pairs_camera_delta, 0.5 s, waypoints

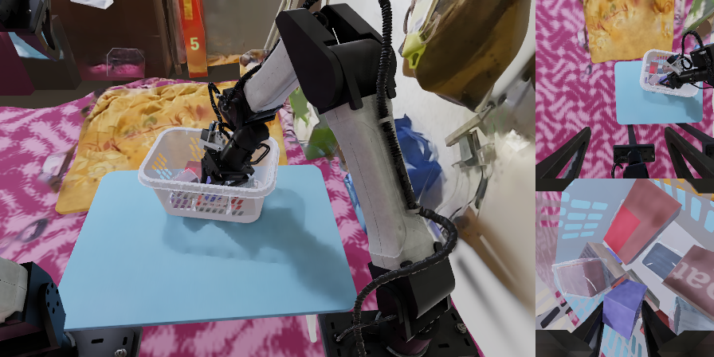R -124 23 735, -54 69 49, 67 -1 74, 46. L -324 -162 410, -5 37 93, 100 -2 7, 93. Camera 576, 5 -74 -67

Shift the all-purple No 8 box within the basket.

R: position x=+5 y=-24 z=-15 rotation rx=-0.4 ry=+0.1 rz=+0.1 grip=-1 | L: rotation rx=+0.1 ry=+0.1 rz=+0.0 grip=+1
